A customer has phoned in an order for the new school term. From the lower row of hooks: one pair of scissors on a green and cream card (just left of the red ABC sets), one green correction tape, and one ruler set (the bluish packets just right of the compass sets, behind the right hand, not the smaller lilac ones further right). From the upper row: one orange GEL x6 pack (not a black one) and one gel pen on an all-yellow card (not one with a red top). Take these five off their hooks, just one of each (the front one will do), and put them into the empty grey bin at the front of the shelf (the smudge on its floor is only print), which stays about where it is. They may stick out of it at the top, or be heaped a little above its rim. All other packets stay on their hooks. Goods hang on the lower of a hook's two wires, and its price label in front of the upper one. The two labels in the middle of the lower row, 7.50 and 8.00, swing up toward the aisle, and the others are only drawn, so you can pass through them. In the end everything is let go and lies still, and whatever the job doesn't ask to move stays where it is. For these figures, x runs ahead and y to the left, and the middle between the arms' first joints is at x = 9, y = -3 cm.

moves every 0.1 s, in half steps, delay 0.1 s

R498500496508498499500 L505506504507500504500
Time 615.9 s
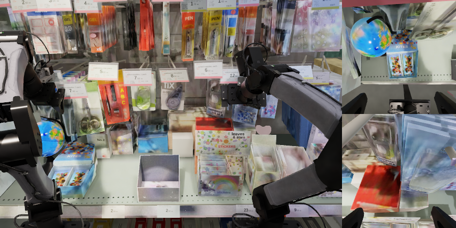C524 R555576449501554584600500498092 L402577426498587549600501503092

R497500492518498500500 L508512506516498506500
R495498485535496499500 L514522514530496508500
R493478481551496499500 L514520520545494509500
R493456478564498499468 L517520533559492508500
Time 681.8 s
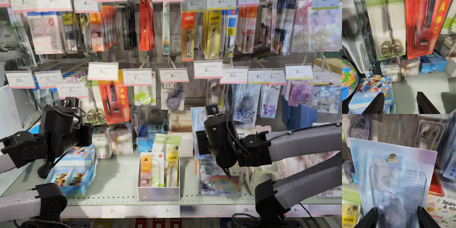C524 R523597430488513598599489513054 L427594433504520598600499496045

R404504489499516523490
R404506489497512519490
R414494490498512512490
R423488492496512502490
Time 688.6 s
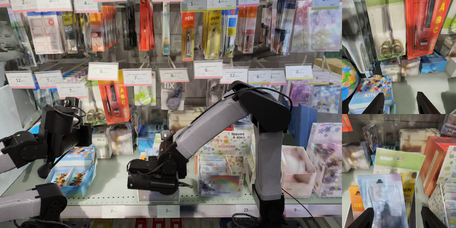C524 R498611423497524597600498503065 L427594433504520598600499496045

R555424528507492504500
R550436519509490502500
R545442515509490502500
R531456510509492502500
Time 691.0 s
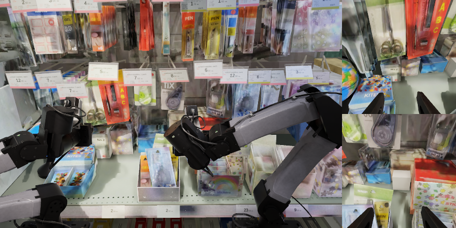C524 R511598427491518598600500509065 L427594433504520598600499496045

hold
hold
hold
hold
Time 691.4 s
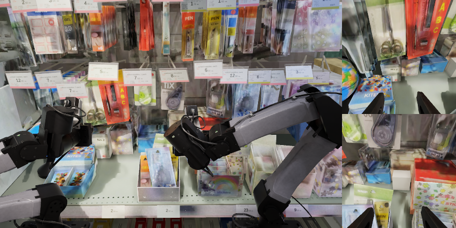C524 R511598427491518598600500509065 L427594433504520598600499496045

done
